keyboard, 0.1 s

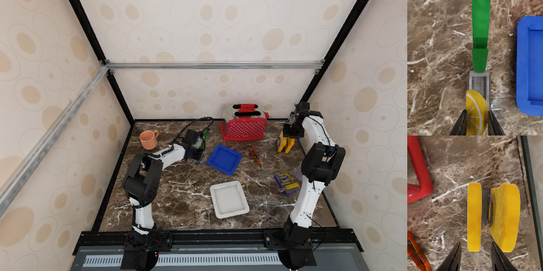R 482 743 619, 7 94 33, 98 0 -22, 34. L -37 805 543, 25 84 49, 89 0 -46, 24. Camera 879, 0 77 64, 100 0 0

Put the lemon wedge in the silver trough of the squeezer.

R> a1 f7 w2 L> d1 f3 w1 x2
